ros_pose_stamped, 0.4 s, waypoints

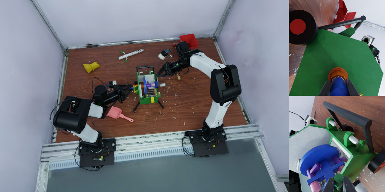R 339 -72 148, -2 82 -57, 37 -52 -77, 11. L 285 99 120, 49 -86 -15, 30 1 95, 18. Camera -199 45 936, 46 -2 -89, -9 -100 -2
right_pose: {position: {x: 0.3385, y: -0.0722, z: 0.1482}, orientation: {x: -0.868, y: -0.171, z: -0.080, w: 0.459}}
right_gripper: {position: 0.0108}
left_pose: {position: {x: 0.2852, y: 0.0995, z: 0.1202}, orientation: {x: 0.700, y: 0.290, z: 0.081, w: 0.647}}
left_gripper: {position: 0.0180}

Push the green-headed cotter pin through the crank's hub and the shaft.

right_pose: {position: {x: 0.3347, y: -0.0733, z: 0.1466}, orientation: {x: -0.869, y: -0.168, z: -0.076, w: 0.458}}
right_gripper: {position: 0.0000}
left_pose: {position: {x: 0.2851, y: 0.0993, z: 0.1201}, orientation: {x: 0.700, y: 0.290, z: 0.081, w: 0.647}}
left_gripper: {position: 0.0000}
